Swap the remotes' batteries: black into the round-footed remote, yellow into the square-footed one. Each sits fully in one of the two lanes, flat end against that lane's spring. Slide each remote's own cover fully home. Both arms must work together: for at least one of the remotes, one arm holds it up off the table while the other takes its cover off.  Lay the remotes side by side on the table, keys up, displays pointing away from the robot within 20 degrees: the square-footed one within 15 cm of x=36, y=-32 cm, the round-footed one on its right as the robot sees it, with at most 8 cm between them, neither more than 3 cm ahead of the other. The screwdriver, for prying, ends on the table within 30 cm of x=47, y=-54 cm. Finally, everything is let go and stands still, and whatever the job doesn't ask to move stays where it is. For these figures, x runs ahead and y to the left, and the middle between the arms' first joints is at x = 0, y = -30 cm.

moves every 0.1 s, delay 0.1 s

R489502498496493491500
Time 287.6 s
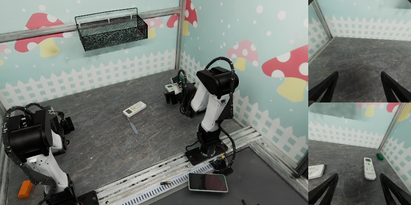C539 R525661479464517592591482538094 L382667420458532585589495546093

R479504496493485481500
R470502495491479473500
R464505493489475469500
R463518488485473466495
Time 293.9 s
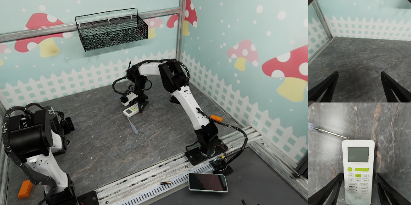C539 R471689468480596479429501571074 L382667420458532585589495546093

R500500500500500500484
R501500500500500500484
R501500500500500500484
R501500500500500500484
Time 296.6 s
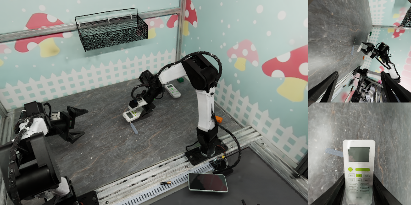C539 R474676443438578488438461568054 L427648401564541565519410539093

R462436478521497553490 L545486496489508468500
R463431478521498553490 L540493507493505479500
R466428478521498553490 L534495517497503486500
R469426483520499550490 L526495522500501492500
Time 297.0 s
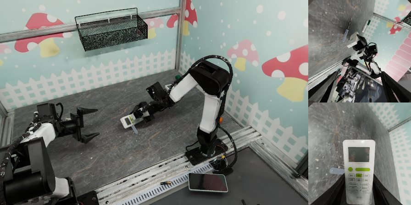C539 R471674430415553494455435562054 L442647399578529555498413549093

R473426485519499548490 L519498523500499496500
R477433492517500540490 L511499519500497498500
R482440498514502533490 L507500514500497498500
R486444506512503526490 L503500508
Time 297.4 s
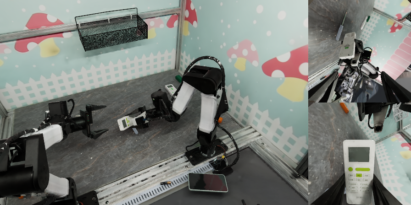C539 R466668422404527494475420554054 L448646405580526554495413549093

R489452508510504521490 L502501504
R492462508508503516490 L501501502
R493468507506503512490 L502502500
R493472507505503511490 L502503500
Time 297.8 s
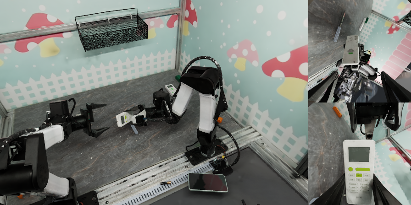C539 R465662422401516496484415550054 L448646407579525556493413548093

R494472506505503510490 L502503499
R494474506505502510490 L502503499
R495477505505501508490 L501502499
R495481504504501507490
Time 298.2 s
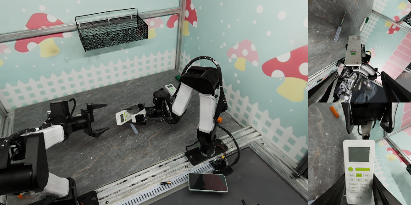C539 R464659423401512498488413549054 L449646407579525556493413549093

R497486503503501505490
R499492501
R500497500
hold
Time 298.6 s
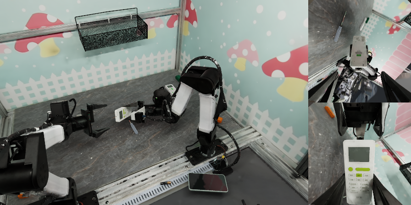C539 R463655424400507499493412546054 L449647407579525556493413549093

hold
hold
L506501504501501500500
L513502508501502500500
L517504512
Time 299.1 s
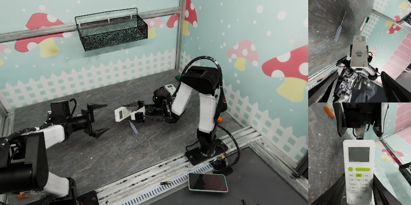C539 R463655424400507499494411546054 L450647407580525555493413549093

L516503514501501500500
L513501515
L512500515503498500500
L511499516503497500500
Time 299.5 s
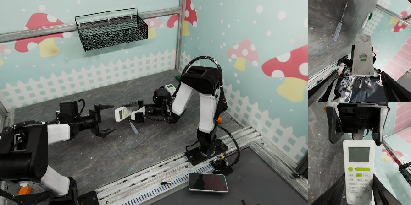C539 R463655424400506499494411546054 L456650409582526551495414551093

L511499516503497500500
L508499514503497500500
L505498512503497501500
L501495510503497501500
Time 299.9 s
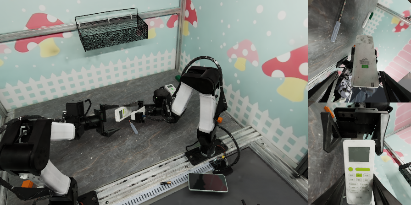C539 R463655424400506499494411546054 L460652412582526551495414551093

L500494508503497500500
L499494507503498500460
L499494506503498500460
L499495505502499500460
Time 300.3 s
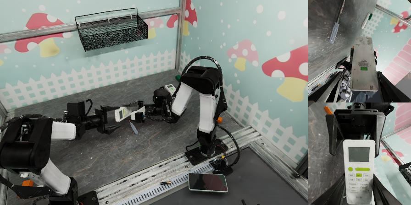C539 R463655424400507499493412546054 L461652413581525553494413549064

R500497502 L500499502499499500460
R500497502 L500499502499499500460
R500497502 L500499502499499500460
R500497502 L500499502499499500460
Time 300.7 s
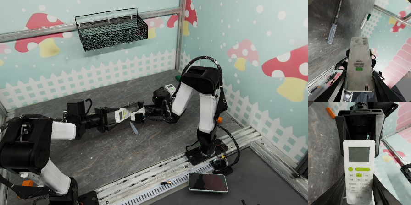C539 R463656423400508498492412547054 L460651414581524554494412548054

R500497502 L500499502
R500497501 L500499502
R500497501
R500497501
R500497501
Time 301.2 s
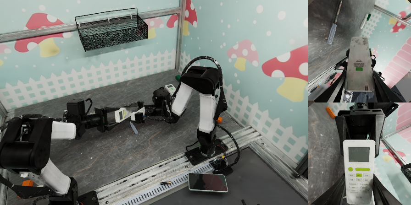C539 R463656423400508498492412547054 L460651414581524554494413548054

R500497500
R500497500
R500498501
R500498501
R500498500
R500498500
R500498500
R500498500
R500498500501500501530
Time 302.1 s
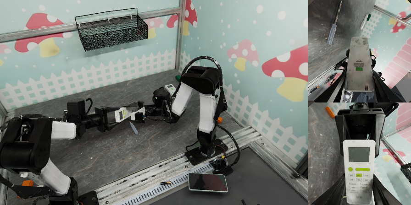C539 R463656424400508499492412547054 L461651414581525554494413548054

R500498500501500501530
R500501499500499499520
R500510498497498495500 L499499499503502501490
R500510498497498495500 L500499499503502501490
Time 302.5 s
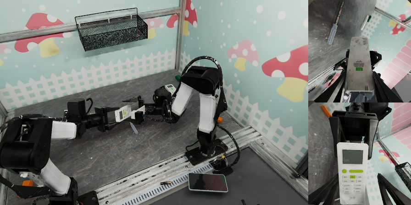C539 R463653424400503500497410544083 L461651414580525555493414550054

R500510497497498495500 L500499499503502501490
R516512503497498496500 L500499498503502501490
R533513510497499496500 L500499498503502501490
R541514511490501493500 L501498498
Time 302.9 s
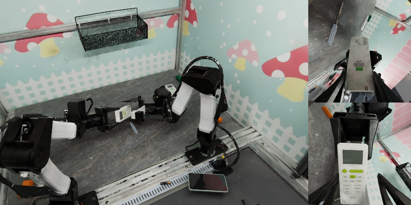C539 R465653425400504500496410544083 L461651414580525554494413550054

R541512507483502492500 L501499498
R529509497470503488500
R523515494458506482500
R519522492448509477500 L505505494503500509490
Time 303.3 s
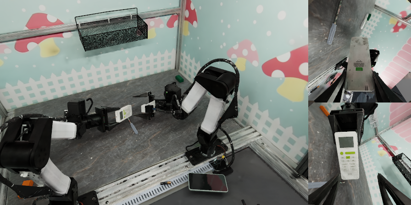C539 R476649429400507505497415553083 L461651414581525553495413548054

R518528495442512473500 L510510488505501518490
R518532498439516471500 L513515483508500527490
R521535498438518470500 L514518481509500533490
R523536497438521470500 L510522483510498536490
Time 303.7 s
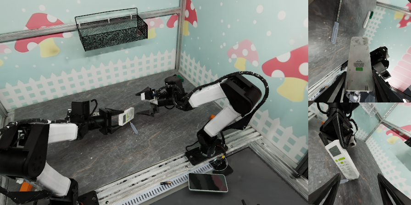C539 R479646428403524506492446584083 L466653409579534552510410543054

R525534495439523470500 L507524485510497538490
R525531494442526470500 L504523488512496538490
R526527492444528471500 L502520490514497538490
R525525489448531472500 L500516492516497537490
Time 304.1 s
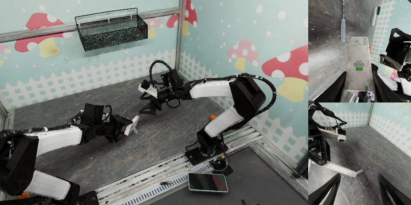C539 R483648429412548507504494600083 L473660401567553552542415532054

R523526486451533471500 L498514493517497537490
R518528483455537471500 L498511495519498536490
R515528481459540470500 L497508496520499535490
R513528480465544469500 L496507498521500535490
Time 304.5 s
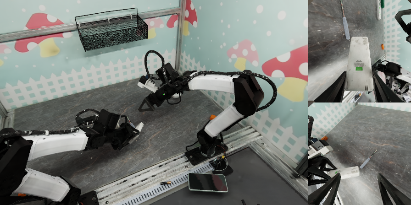C539 R486648428424565507530526592083 L477665395553564555567428519054

R512526482470548468500 L496508499521500535490
R512525483474551467494 L497508499521500535490
R514525485477553466494 L497506499522501534490
R515524485479553465494 L497503500522501533490
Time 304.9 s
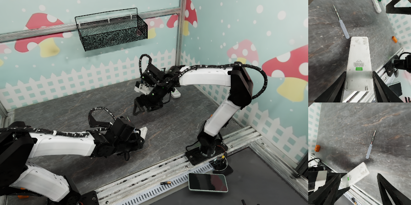C539 R483652419449585508571537559079 L481671389536569563589455498054

R517523484480553464500 L498500501522501532490
R519522484481550465500 L498497503521500528490
R522522483482547465500 L497494504520499524490
R525523486487537470500 L494492506517497517490
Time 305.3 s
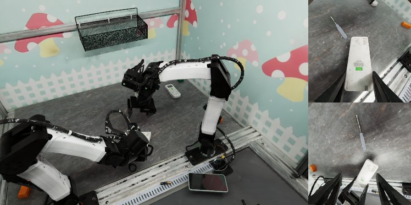C539 R481655415477597506596522515076 L484675385523567571597485483054

R525524487490528475500 L493490507514496512490
R525524490494518481500 L494488509511495507490
R522523493496511485500 L494488509509495504490
R519521494497506488500 L495489509508495503490
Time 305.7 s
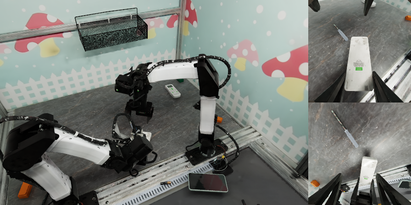C539 R482659413491600502599509488076 L484676385518563575598497480054

R519523494497503488500 L495490508507495502490
R517522494497502489500 L495490507507495502490
R516520495497501489500 L496492506506495502490
R516518495498501490500 L496494504504496501490
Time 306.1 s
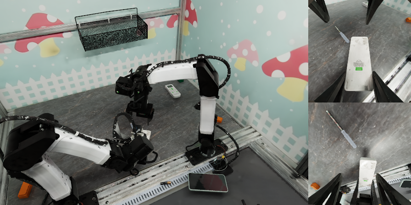C539 R483661412493600502599508485076 L484675386516561577598499481054

R516517495498501489500 L496497503503497501490
R517517495497501489500 L496499501
R516516495497501489500 L498500500
R516515495497501489500
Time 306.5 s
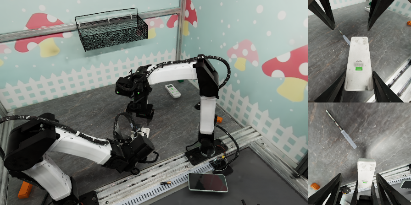C539 R483662412493600502599508485076 L483673387513558580599501484054

R516514495498501490500
R513508495498500493500
R509503497499500496500
R504500499
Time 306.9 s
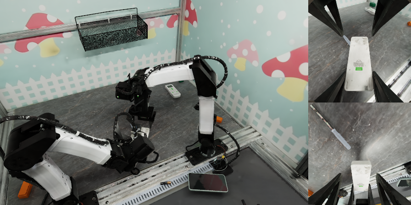C539 R486665411500600500599500484076 L483673387512558581599501484054

hold
hold
hold
hold
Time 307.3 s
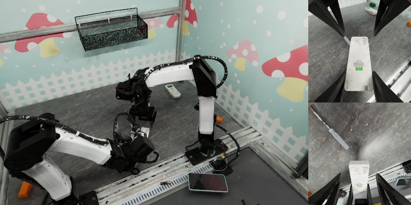C539 R487665411502600499599498484076 L483673387512558581599501484054

R500506500501500500500
R500512499502499499500
R500515499
R497514501
R495513504502499502500
R494512505502500503500
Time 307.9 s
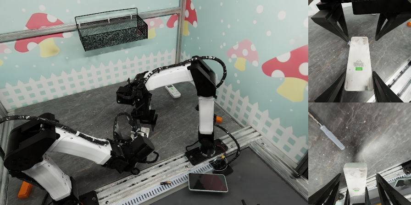C539 R489669410505600499599495485076 L483673387512558581599501484054

R494509505502500503500
R494505505502500502500
R494502505502500502500
R495501504502500502500
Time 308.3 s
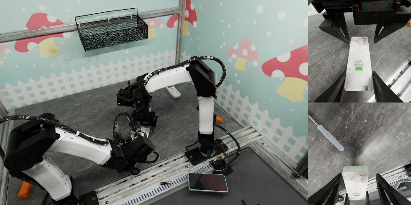C539 R488672410504600499599496485076 L483673387512558581599501484054

R495500504502500502495
R495500504502500502495
R496500504502500502492
R497500503502500501492
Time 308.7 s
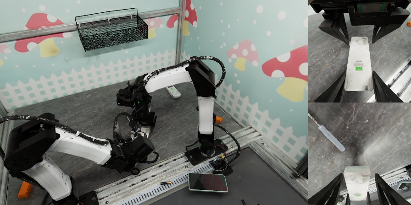C539 R488672410503600499599497485070 L483673387513558580599501484054

R499500503501500501492
R500500502501500500492
R500500501500500500492
R501500500500499500492
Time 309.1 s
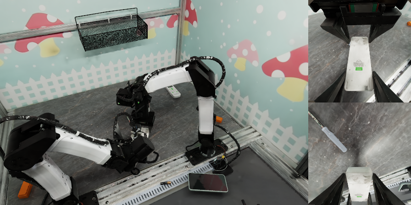C539 R487672411502600501599498485058 L483673387513558580599501484054

R501500500500500500492
R501500499500500500492
R501500499500500500492
R501500500500500500495
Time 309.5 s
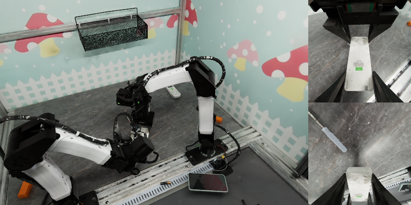C539 R487672411502600501599498485053 L483673387513558580599501484054

R501500500500500500495
R501500500500500500506
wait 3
R501499502
R501499504
R501499506
R501499507
R502499509
